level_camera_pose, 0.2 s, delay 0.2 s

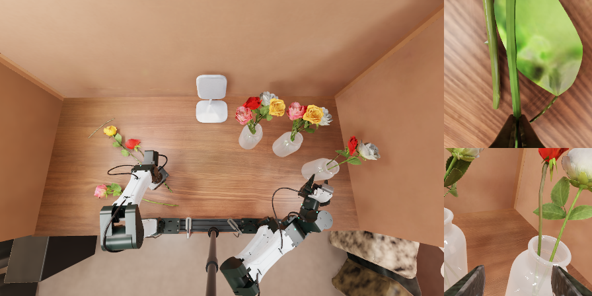R 428 746 57, 49 15 86, 87 -16 -47, 49. L -266 973 69, 0 100 -6, 71 4 70, 5. Camera 998, 4 97 24, 100 -4 0
R607687264549515586587484453049 L434743267500600494571504570005

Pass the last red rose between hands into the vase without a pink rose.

R586680269526513596596485476050 L439729281505598521580484557000
